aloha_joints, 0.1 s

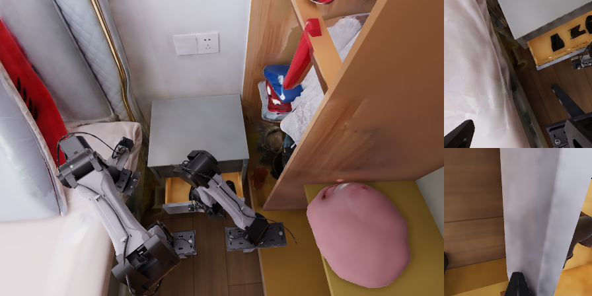R joints 46 142 28 34 13 -46, 176 -22 -200, 27 -3 -96, 96 2 27, 0. L joints 35 63 69 -79 12 59, 185 255 207, 33 0 -94, -40 -91 -14, 91. Camera -111 -44 903, 47 -2 -88, -8 -100 -2
[0.619, 1.099, 1.202, -1.386, 0.203, 1.033, 0.99, 0.810, 2.471, 0.488, 0.596, 0.224, -0.802, 0.00]

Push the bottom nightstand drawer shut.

[0.619, 1.099, 1.202, -1.386, 0.203, 1.033, 1.00, 0.773, 2.621, 0.523, 1.003, 0.423, -0.914, 0.00]
